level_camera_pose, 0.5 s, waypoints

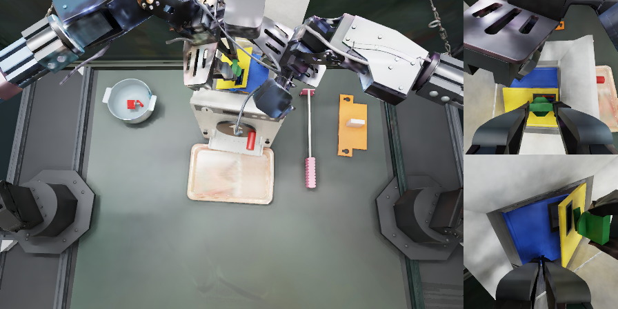R 54 478 299, -40 84 38, -81 -51 29, 0. L -4 443 265, 49 87 2, -14 10 -98, 27. Camera 703, -1 98 22, 100 1 0
R514619325460584538419449529000 L499611316549587502486510402027

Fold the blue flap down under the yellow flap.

R514619325460583538419448528000 L500615315548588501486509401000
